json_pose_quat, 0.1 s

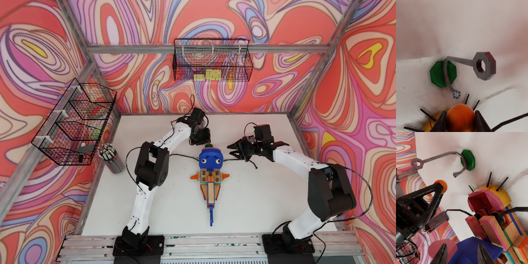R 378 -97 138, 34 73 -59, -52 -38 -77, 32. L 463 11 92, 23 -47 -85, -6 -88 47, 29. Camera -116 69 891, 63 -1 -78, -1 -100 0
{"right": {"position": [0.378, -0.097, 0.138], "rotation": [0.449, -0.831, 0.327, -0.031], "gripper": 0.032}, "left": {"position": [0.463, 0.011, 0.092], "rotation": [0.243, 0.962, -0.003, 0.122], "gripper": 0.029}}

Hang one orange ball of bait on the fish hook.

{"left": {"position": [0.472, 0.000, 0.097], "rotation": [0.260, 0.955, -0.008, 0.145], "gripper": 0.026}}
